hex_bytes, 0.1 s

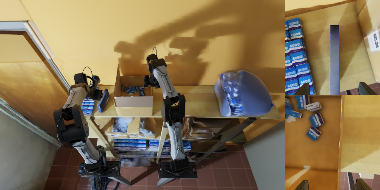R 40 773 580, -10 98 17, 99 10 0, 59. L -319 809 547, 13 87 47, 97 -1 -25, 63. Camera 968, -2 83 56, 100 2 0

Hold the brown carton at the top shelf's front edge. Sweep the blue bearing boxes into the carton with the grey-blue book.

8047FF80C8008008005898008008008008008004E9
